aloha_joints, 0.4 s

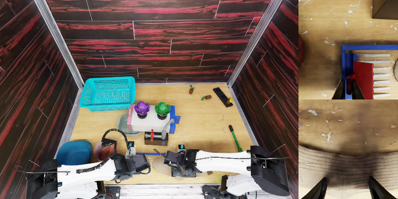R joints 67 83 41 -45 7 70, 101 -106 17, 12 -1 -99, -3 -100 0, 65. L joints -69 65 31 -42 -23 -64, 135 144 43, 44 -5 -89, -4 -100 4, 15. Camera -117 52 882, 63 0 -78, -1 -100 -1
[-1.201, 1.141, 0.541, -0.740, -0.409, -1.121, 0.16, 1.178, 1.454, 0.714, -0.792, 0.117, 1.221, 0.68]

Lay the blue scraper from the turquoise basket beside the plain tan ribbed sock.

[-1.201, 1.151, 0.542, -0.754, -0.399, -1.124, 0.00, 1.225, 1.574, 0.822, -0.743, 0.128, 1.273, 0.69]
